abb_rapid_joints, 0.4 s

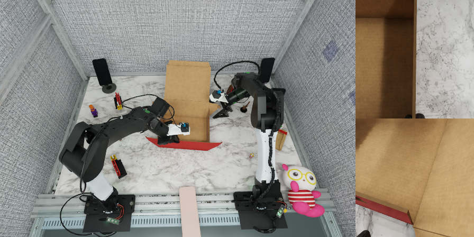R joints 2 141 116 -79 -53 -108, 427 -157 60, -17 79 -59, 98 22 1, 85. L joints -35 97 62 -36 32 55, 244 26 86, -7 -60 -80, -99 11 0, 2. Camera -144 30 856, 55 -1 -84, -2 -100 0
T_ROB_R: MoveAbsJ [1.9,141.0,116.1,-78.6,-53.4,-108.2], vmax, fine, tool0;
T_ROB_R: g_MoveTo 85.2;
T_ROB_L: MoveAbsJ [-34.9,96.7,62.2,-35.7,32.1,55.3], vmax, fine, tool0;
T_ROB_L: g_MoveTo 2.4;

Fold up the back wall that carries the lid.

T_ROB_R: MoveAbsJ [3.2,133.0,103.0,-73.3,-55.4,-106.6], vmax, fine, tool0;
T_ROB_R: g_MoveTo 85.7;
T_ROB_L: MoveAbsJ [-35.5,96.5,61.4,-34.6,29.9,53.5], vmax, fine, tool0;
T_ROB_L: g_MoveTo 0.0;
